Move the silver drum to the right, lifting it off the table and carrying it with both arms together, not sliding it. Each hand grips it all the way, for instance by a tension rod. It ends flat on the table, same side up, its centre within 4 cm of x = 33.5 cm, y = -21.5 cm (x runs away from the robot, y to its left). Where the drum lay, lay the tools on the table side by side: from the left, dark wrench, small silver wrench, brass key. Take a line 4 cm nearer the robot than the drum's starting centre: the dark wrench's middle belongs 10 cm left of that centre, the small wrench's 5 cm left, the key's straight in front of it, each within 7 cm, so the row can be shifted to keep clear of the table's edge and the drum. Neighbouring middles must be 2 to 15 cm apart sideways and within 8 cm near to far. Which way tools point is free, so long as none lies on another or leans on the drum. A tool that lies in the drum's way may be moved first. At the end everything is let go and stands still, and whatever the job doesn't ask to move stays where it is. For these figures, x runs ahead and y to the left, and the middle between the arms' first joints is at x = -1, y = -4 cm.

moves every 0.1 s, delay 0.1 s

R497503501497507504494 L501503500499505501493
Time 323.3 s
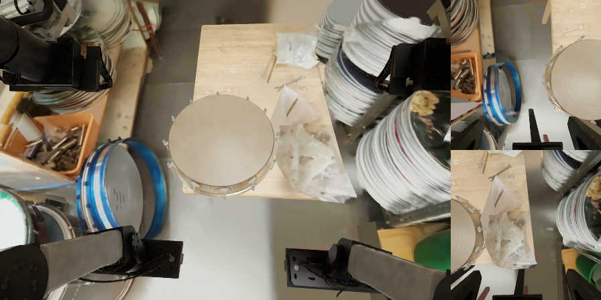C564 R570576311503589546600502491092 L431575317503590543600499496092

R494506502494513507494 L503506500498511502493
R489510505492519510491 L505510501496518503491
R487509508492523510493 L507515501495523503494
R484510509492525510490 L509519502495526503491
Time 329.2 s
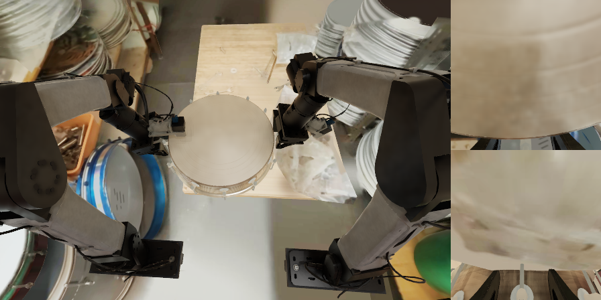C564 R529642323475597497506499400048 L451642319538593500504499400047

R500500500500500500491 L501501500499498500491
hold
hold
hold
R500499500500500500466 L500500500499498500467
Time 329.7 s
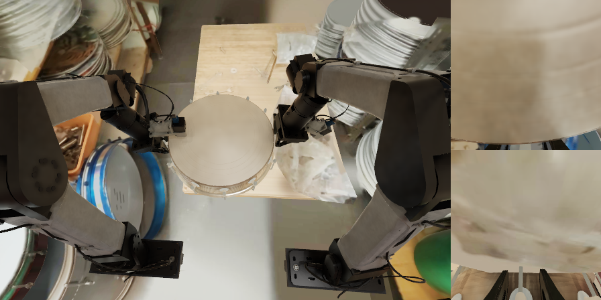C564 R529643323475597497506499400035 L451643319538593500504498400033

R500499500500500500466 L500500500499498500467
R500499500500500500489 L500500500500499500489
R500499499499500500495 L500500499499499500494
R500499499499500500495 L500500499499499500494
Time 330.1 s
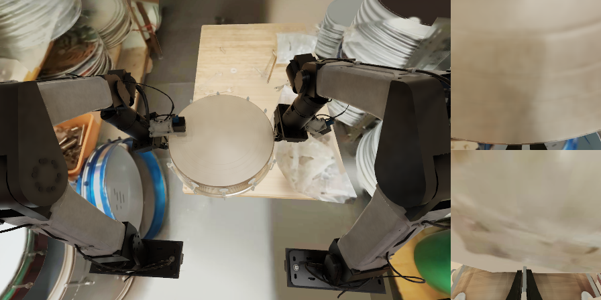C564 R529643324474597498506500400006 L451643319538593500505498400007

R500499500499500500495 L500500499499499500494
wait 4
R500490501 L500490500
R500480502 L500480501
R500466504 L500466505
R500453508503500500495 L500453509
R499452515507500501495 L499451515505498501494
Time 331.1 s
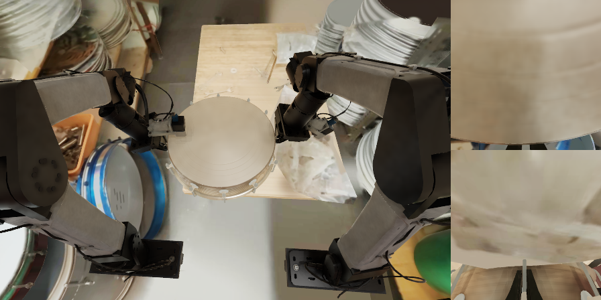C564 R529639320475596490506491401007 L451640316538592494504491400007

R498452523511500501495 L499451522510498501494
R505460522513500502495 L505458522511498501494
R513466518512500502495 L513465517510499501494
R526472514511501502495 L527471516509500501494
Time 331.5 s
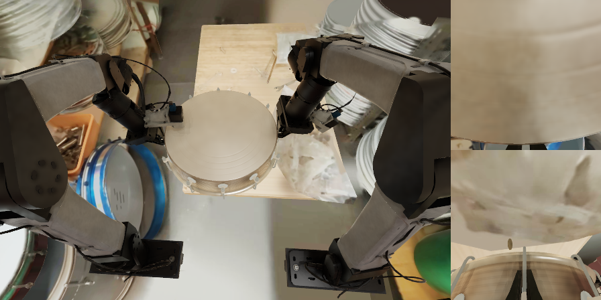C564 R530633321476596488505489401007 L451633318538592492505490401007

R537472512511500501495 L538472515510501500494
R530472513512499502495 L532472516510500499494
R531472511512498502495 L533472517510499499494
R535472510512499502495 L535472518510498499494
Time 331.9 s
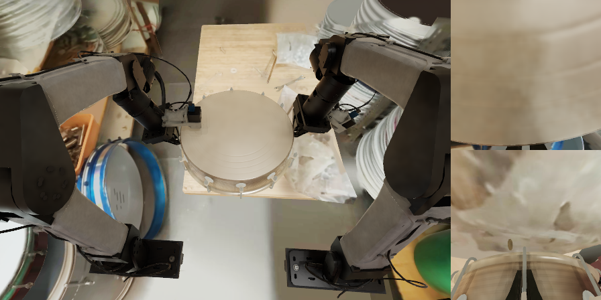C564 R540633322476596488502488401007 L462633317536593490501489401007

R535472510513499502495 L537472519510498499494
R538472509512499501495 L540473519510499498494
R540473508512499501495 L541475519509498498494
R538473508512499500495 L539476520509498498494
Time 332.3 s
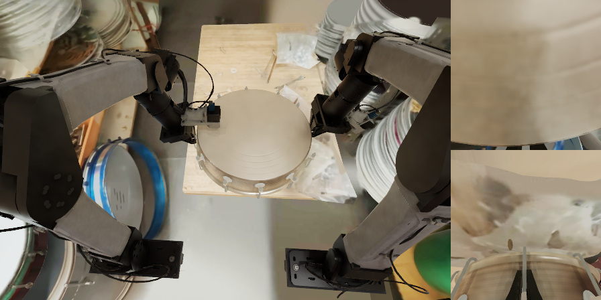C564 R552633321475596489501489401007 L473632317535593490500490401007

R540473509511499500495 L541477522509499497494
R542473509511499500495 L542477522508499497494
R539475511511499500495 L540478521508499498494
R540480510510499501495 L541482519507498498494
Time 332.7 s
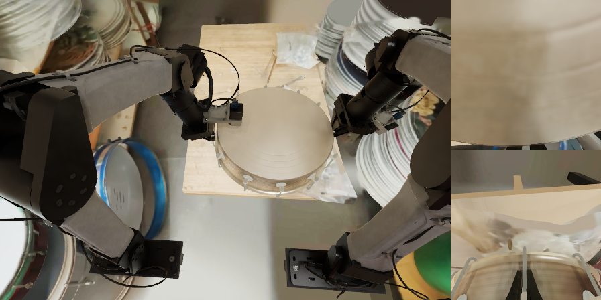C564 R565631320475596491498490400007 L486631319535593491498491400007

R541483510510498501495 L541484518507498499494
R538483510510498501495 L538485518507498499494
R538487510510499501495 L539489519507498498494
R538491509510499501495 L539494519507498498494
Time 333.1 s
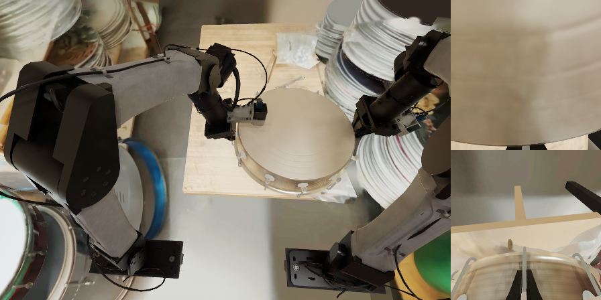C564 R576632320475596491497490401007 L498632319535593490496491400007

R530491510510498501495 L530493519507498498494
R523497510510498501495 L523499518507498499494
R518502512511499501495 L518504518508498499494
R512507513511499501495 L513509519508498499494
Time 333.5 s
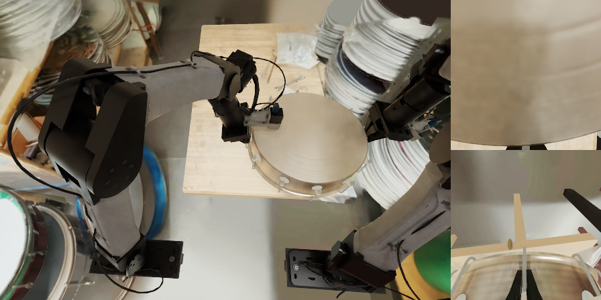C564 R587637319475596491497490401007 L508637320535593490495491401007

R507511508509499501495 L507512514506498499494
R502511504507499501495 L501512508504498500494
R500512501504499501495 L500514505
R500509497502500501533 L500511502499498499532
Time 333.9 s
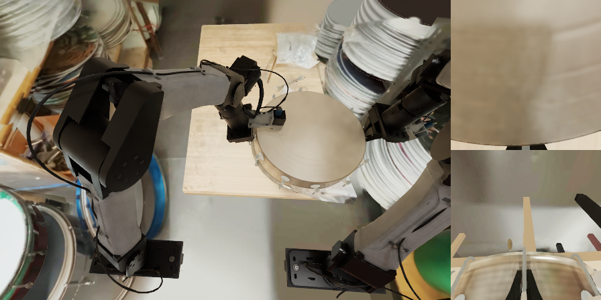C564 R589642323475597498498498400007 L511642324535593497495498400007

R500508495500500501534 L500511500499498499532
R502495496500500501525 L497498499498498500524
R506481499501500500505 L495482500499499501505
R509462501 L494461503
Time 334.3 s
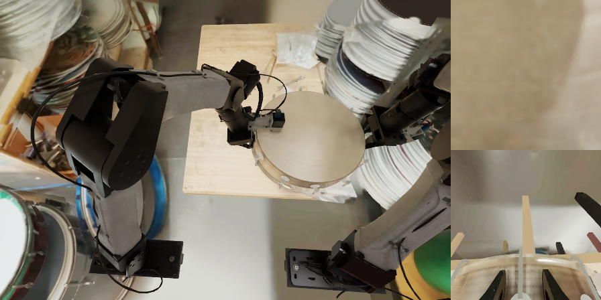C564 R588643321473596497497496400041 L510645323535593495496496400040

R511447504504499498500 L498441510504499497500
R508445515509497494500 L498433526508498495500
R505448525513495490500 L494434536510496494500
R497455531515493487500 L488449545511494495505
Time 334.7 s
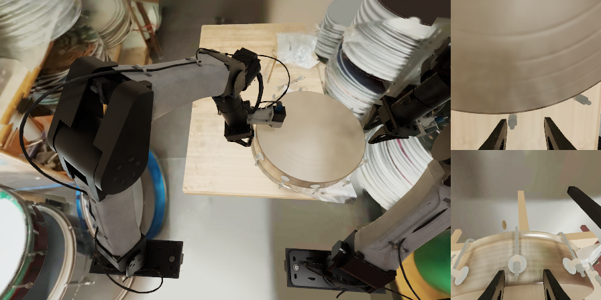C564 R589632322472596495497494400043 L508634322533594491498491400042

R488460535515491485500 L483462547510494496505
R489468530512493487500 L486472539508496497500
R491473532512494485500 L485482540507496498500
R492476534513495484500 L483492541505496500500
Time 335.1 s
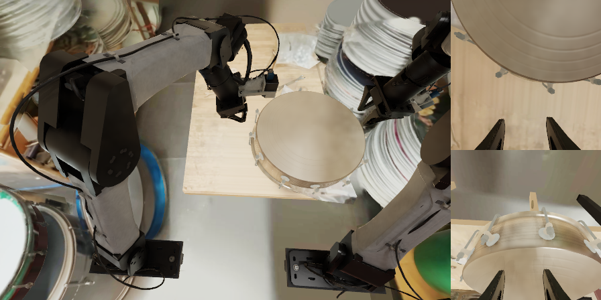C564 R582625331480598502508503400043 L504624335537593501505499400046

R489477536513494483500 L482496543505496500500
R487478537512494483500 L481497545505495500505
R488480538512495483500 L481498545506495500505
R488484540512495482500 L480499545506495500500
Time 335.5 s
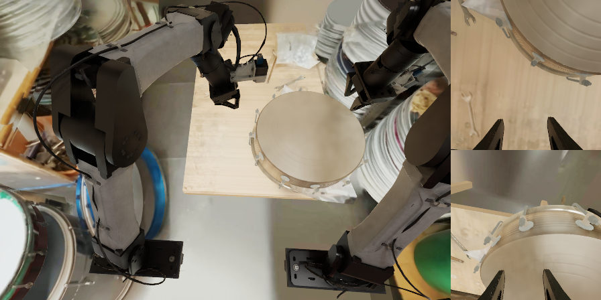C564 R575622342491599510518511402043 L500624347538593505511501401049

R496490528508498486500 L484499533505497500500
R495496528507498486500 L484500533505497500500
R494499532507497485500 L484501536505497500500
R488498539509495483500 L482504542505496500500
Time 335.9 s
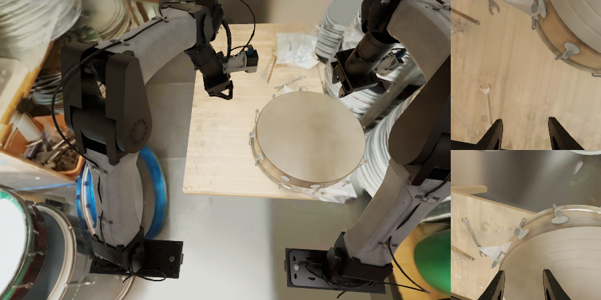C564 R569621351502598517525516405043 L495627357538592509516504401050

R492496530507496486500 L484503533504496500500
R493496530507497486500 L485504529503496500500
R494497534508497485500 L486504530504497500500
R490499540509496483500 L484506534504496500500
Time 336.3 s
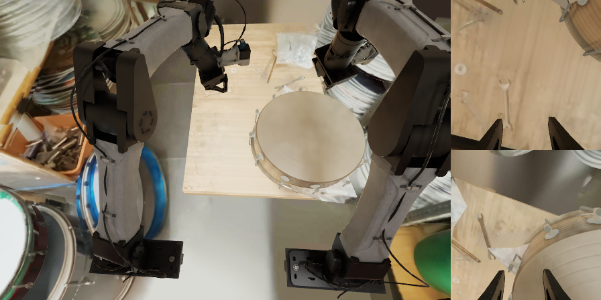C564 R562623360511597522534517408043 L492630366538592513520506402051

R492499530507497486500 L485506526503497500500
R493500530507497485500 L486508522502497500500
R493499534508496484500 L488508521502497500500
R490500538508495482500 L488510523502497500500
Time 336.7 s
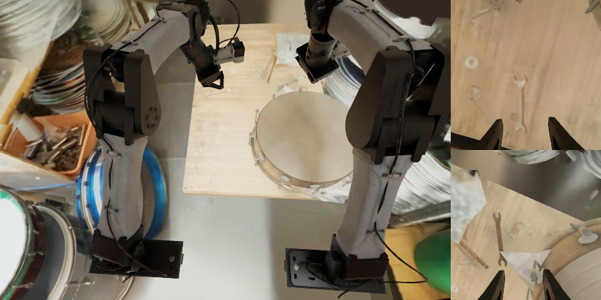C564 R556627369520594528542517411043 L489634373537592515524506403051

R486506537507494481500 L489515517500498501500
R488508535507494481500 L491517510499499501500
R494504530506495483500 L493514506499499501500
R498503525505496484500 L494506506
